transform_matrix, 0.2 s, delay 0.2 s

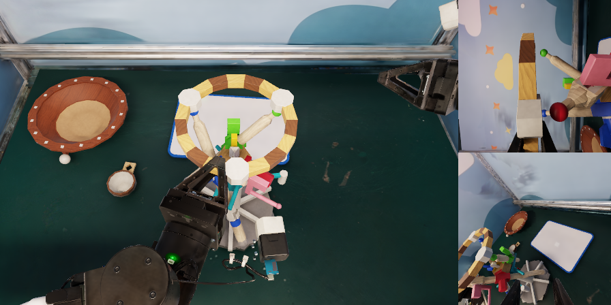R 370 -240 346, 57 74 -36, 56 -67 -49, 31. L 226 21 320, 94 -35 4, 4 0 -100, 17. Camera 4 10 703, 54 -1 -84, -1 -100 1
right matrix: 0.600 0.557 0.574 0.370 -0.081 -0.672 0.736 -0.240 0.796 -0.488 -0.358 0.346; gripper: 0.031
left matrix: -0.348 0.040 0.937 0.226 -0.937 0.003 -0.349 0.021 -0.017 -0.999 0.036 0.320; gripper: 0.017

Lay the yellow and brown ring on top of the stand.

right gripper: 0.032
left matrix: -0.340 0.032 0.940 0.226 -0.940 0.006 -0.340 0.019 -0.016 -0.999 0.028 0.302; gripper: 0.000
